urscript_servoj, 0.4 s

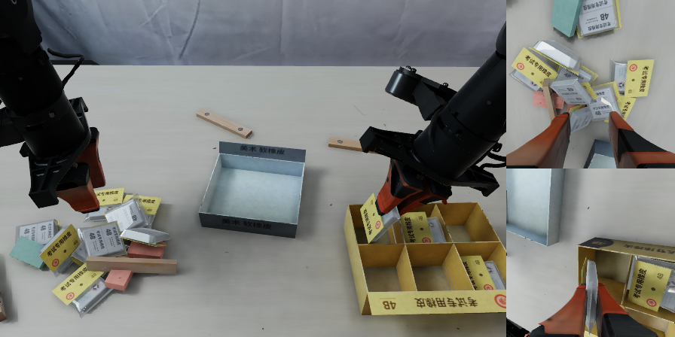R joints 7 106 -67 32 60 -14, 323 -160 88, -3 43 -90, 2 -90 -43, 8. L joints -3 108 -77 -13 65 -101, 339 192 89, -4 -17 -98, 99 11 -6, 36. Camera -11 -12 476, 71 2 -71, 2 -100 -1
servoj([0.1230, 1.8540, -1.1622, 0.5580, 1.0447, -0.2409]) # right
rq_move(235) # right
servoj([-0.0571, 1.8927, -1.3415, -0.2267, 1.1362, -1.7582]) # left
rq_move(164) # left

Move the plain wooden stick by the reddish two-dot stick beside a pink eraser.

servoj([0.1342, 1.8976, -1.1025, 0.5949, 0.9377, -0.3029]) # right
rq_move(255) # right
servoj([-0.1396, 1.8916, -1.2344, -0.2632, 1.1438, -1.8052]) # left
rq_move(182) # left
